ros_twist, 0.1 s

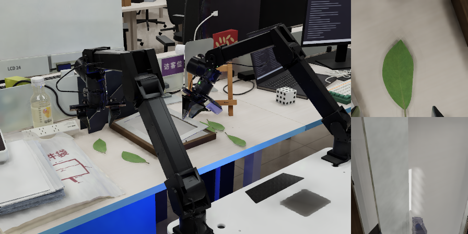R 449 -49 51, 3 59 -80, -1 80 59, 24. L 511 260 84, 25 -11 -96, -39 -92 1, 60. Camera -610 830 627, 73 -57 -39, -62 -79 0

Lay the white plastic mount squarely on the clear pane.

right_twist: {linear: {x: 0.000, y: -0.021, z: -0.007}, angular: {x: 0.00, y: 0.00, z: 0.00}}
right_gripper: {position: 0.024}
left_twist: {linear: {x: 0.001, y: 0.003, z: -0.001}, angular: {x: 0.00, y: 0.00, z: 0.00}}
left_gripper: {position: 0.059}
